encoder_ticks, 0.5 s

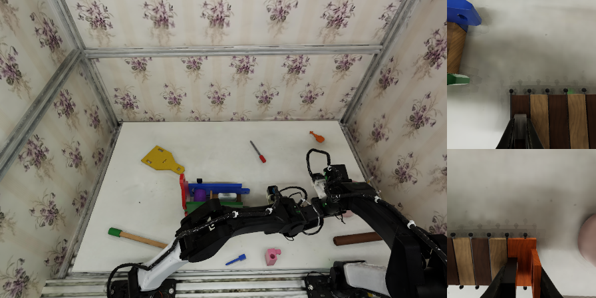R joints 0 73 40 -44 -2 -6, 237 -294 56, 25 4 -97, 14 -99 0, 33. L joints -73 133 109 -60 -30 -80, 213 -120 46, 50 7 -86, 14 -99 0, 12. Camera -149 59 875, 64 -2 -77, -2 -100 0
2054,2874,2503,1546,2027,1979,33,1213,3558,3288,1362,1704,1140,12

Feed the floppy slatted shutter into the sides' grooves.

2159,2939,2648,1468,2065,2144,20,1295,3440,3186,1427,1722,1306,0
